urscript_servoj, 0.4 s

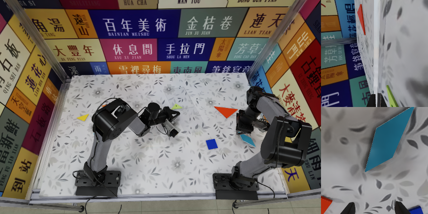R joints -12 91 58 -60 0 92, 243 -357 61, -6 2 -100, -97 24 6, 51. L joints -41 121 45 57 21 98, 327 -55 45, 41 -85 -32, -12 30 -95, 3. Camera -141 35 906, 51 0 -86, 2 -100 1
servoj([-0.2071, 1.5852, 1.0174, -1.0543, 0.0076, 1.6043]) # right
rq_move(115) # right
servoj([-0.7210, 2.1056, 0.7769, 0.9921, 0.3729, 1.7188]) # left
rq_move(247) # left

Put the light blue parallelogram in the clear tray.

servoj([-0.4208, 1.4804, 0.9257, -1.0056, 0.0080, 1.5822]) # right
rq_move(117) # right
servoj([-0.7263, 2.0892, 0.7808, 0.9769, 0.3988, 1.7205]) # left
rq_move(255) # left
